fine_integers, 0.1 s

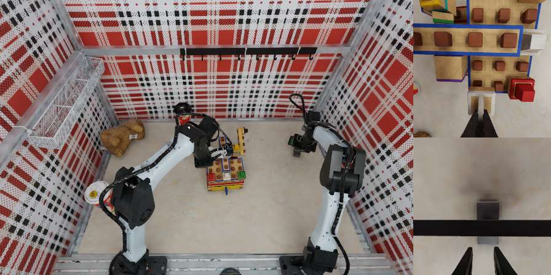R 501 -400 57, 31 -7 -95, -33 -94 -3, 25. L 355 56 176, 25 -19 -95, -97 -8 -24, 5. Camera -122 57 899, 64 0 -77, -1 -100 -1
50141,-39976,5652,30345,-5288,5038,2506,35545,5650,17566,-22294,21101,-4829,516

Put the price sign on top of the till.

50577,-40551,5909,30059,-5028,5224,2522,35543,5637,17574,-22284,21117,-4834,0
